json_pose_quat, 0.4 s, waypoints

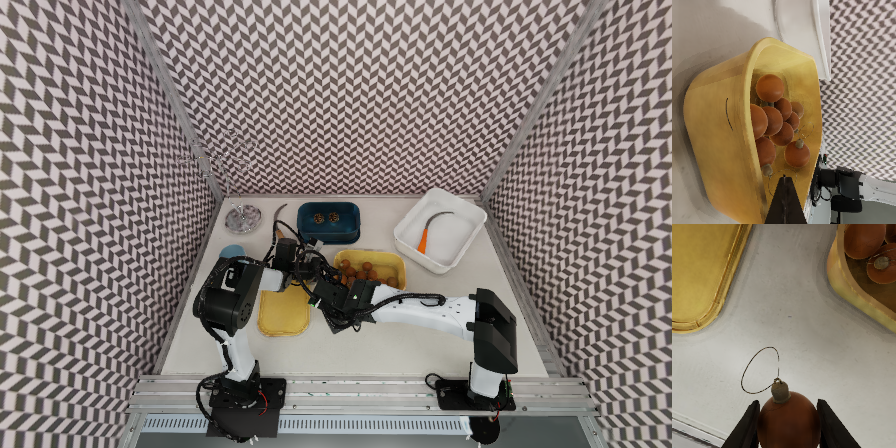R 179 57 105, 28 14 -95, 49 -87 2, 36. L 336 74 77, 16 -94 -31, -18 -34 92, 0. Camera -111 64 882, 63 1 -78, 1 -100 0
{"right": {"position": [0.179, 0.057, 0.105], "rotation": [0.033, -0.955, -0.251, -0.156], "gripper": 0.036}, "left": {"position": [0.336, 0.074, 0.077], "rotation": [0.574, 0.810, -0.025, 0.118], "gripper": 0.000}}

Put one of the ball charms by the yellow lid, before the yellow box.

{"right": {"position": [0.189, 0.073, 0.065], "rotation": [0.049, -0.948, -0.249, -0.192], "gripper": 0.031}, "left": {"position": [0.333, 0.076, 0.066], "rotation": [0.560, 0.822, -0.007, 0.104]}}
